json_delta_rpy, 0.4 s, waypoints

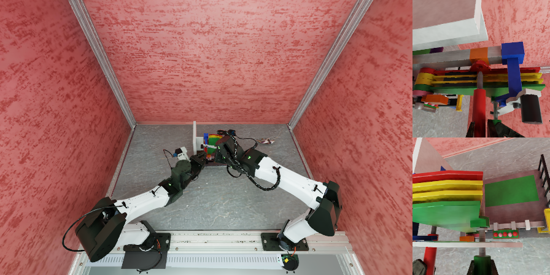R 329 -20 241, 70 24 -67, 3 -95 -31, 14. L 322 55 228, 84 -52 -15, 2 -25 97, 11. Camera -126 56 892, 64 -1 -77, 0 -100 1

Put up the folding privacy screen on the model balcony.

{"right": {"position": {"x": 0.3, "y": 0.1, "z": -0.4}, "rotation": {"roll": -0.2, "pitch": -0.1, "yaw": -0.2}, "grip": 0.00}, "left": {"position": {"x": -0.6, "y": 1.3, "z": -5.4}, "rotation": {"roll": 0.3, "pitch": -0.6, "yaw": -0.1}, "grip": 0.00}}
